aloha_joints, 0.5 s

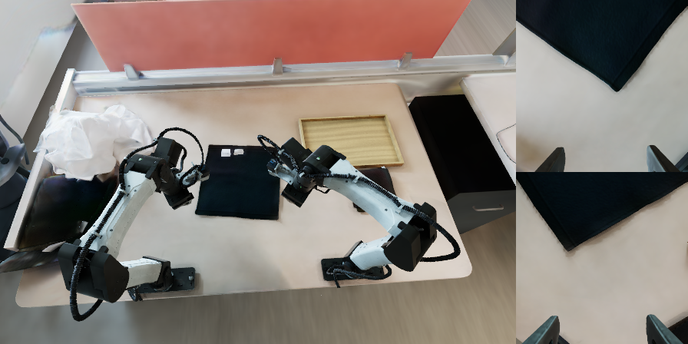R joints 41 84 77 -73 2 -13, 218 -129 177, 15 9 -98, 79 -61 6, 66. L joints -17 77 67 -71 3 45, 238 228 161, 14 -11 -98, -88 -47 -7, 62. Camera -117 10 956, 47 -3 -88, -6 -100 0
[-0.297, 1.345, 1.175, -1.237, 0.058, 0.788, 0.66, 0.709, 1.463, 1.339, -1.274, 0.026, -0.218, 0.70]

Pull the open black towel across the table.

[-0.390, 1.451, 1.082, -1.123, 0.028, 1.009, 0.61, 0.837, 1.634, 1.311, -1.169, 0.025, -0.342, 0.58]
